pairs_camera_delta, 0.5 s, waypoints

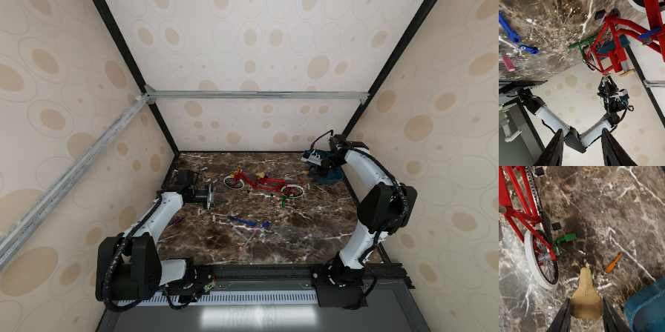R 311 35 777, -42 40 81, 45 -69 57, 31. L -103 136 670, 89 12 45, 1 -97 23, 36. Camera 793, 1 -65 -76

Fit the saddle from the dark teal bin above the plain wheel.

R: position x=-36 y=+22 z=-48 rotation rx=-0.1 ry=-13.3 rz=-8.0 grip=-31 | L: position x=+0 y=+0 z=+0 rotation rx=+0.1 ry=+0.1 rz=+0.0 grip=+1
